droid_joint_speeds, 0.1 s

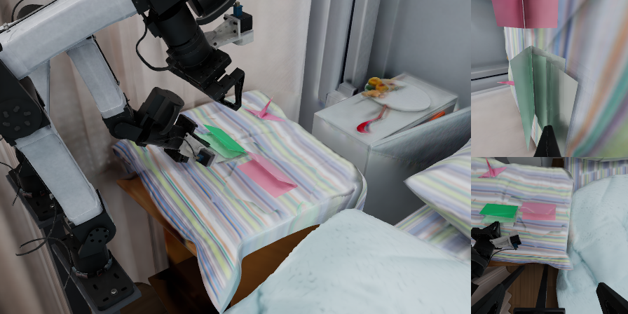R joints -13 76 97 -84 -7 -12, 270 -183 310, 46 1 -89, 1 -100 -1, 95. L joints -22 103 29 39 -17 78, 387 33 28, 84 -3 -55, -55 1 -84, 0. Camera -158 -761 716, 50 62 -61, 78 -63 0

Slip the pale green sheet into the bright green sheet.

[0.00, 0.00, 0.00, 0.00, 0.00, 0.00, 0.00, 0.00, 0.01, 0.03, -0.02, 0.00, 0.00, 1.00]
